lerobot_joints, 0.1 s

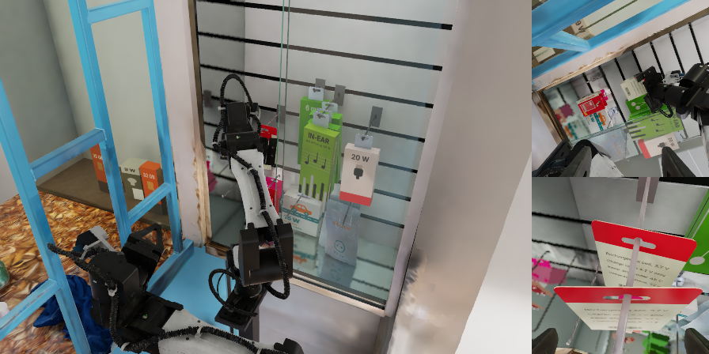R joints -54 37 58 -52 22 13, 76 -379 320, 17 -86 -48, -98 -19 -1, 94. L joints 1 16 20 3 77 -71, 122 9 299, 24 -97 3, -43 -8 90, 55. Camera -343 515 847, 33 -78 -53, -92 -39 0
{"right_j1.pos": -53.7, "right_j2.pos": 37.1, "right_j3.pos": 58.2, "right_j4.pos": -51.9, "right_j5.pos": 21.7, "right_j6.pos": 13.1, "right_grip.pos": 100, "left_j1.pos": 0.9, "left_j2.pos": 16.3, "left_j3.pos": 20.3, "left_j4.pos": 3.4, "left_j5.pos": 76.7, "left_j6.pos": -70.9, "left_grip.pos": 58}

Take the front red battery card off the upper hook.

{"right_j1.pos": -54.7, "right_j2.pos": 40.3, "right_j3.pos": 58.7, "right_j4.pos": -48.8, "right_j5.pos": 21.6, "right_j6.pos": 12.9, "right_grip.pos": 100, "left_j1.pos": 0.9, "left_j2.pos": 16.3, "left_j3.pos": 20.3, "left_j4.pos": 3.4, "left_j5.pos": 76.7, "left_j6.pos": -70.9, "left_grip.pos": 57}
